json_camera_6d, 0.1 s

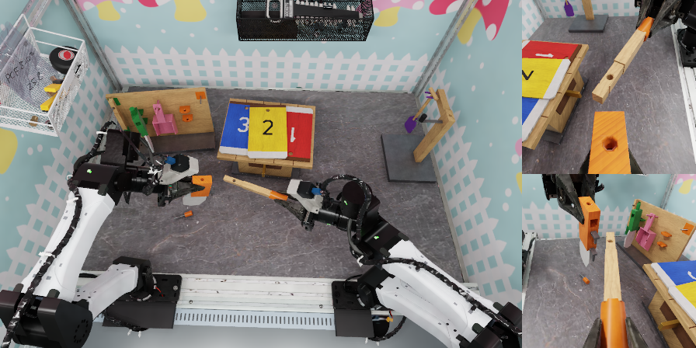R 47 56 754, -91 -24 34, 35 -88 33, 19. L -148 23 754, 86 9 50, 14 91 -40, 20. Camera 922, 0 -48 -87
{"right": {"position": [0.047, 0.056, 0.754], "rotation": [-0.223, -0.417, -0.881, 0.354, -0.877, 0.325], "gripper": 0.019}, "left": {"position": [-0.148, 0.023, 0.754], "rotation": [0.489, -0.410, -0.770, 0.139, 0.908, -0.395], "gripper": 0.020}}

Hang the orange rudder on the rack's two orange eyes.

{"right": {"position": [0.025, 0.011, 0.764], "rotation": [-0.181, -0.430, -0.884, 0.545, -0.792, 0.274], "gripper": 0.000}, "left": {"position": [-0.163, -0.006, 0.777], "rotation": [0.546, -0.459, -0.701, 0.301, 0.888, -0.346], "gripper": 0.000}}
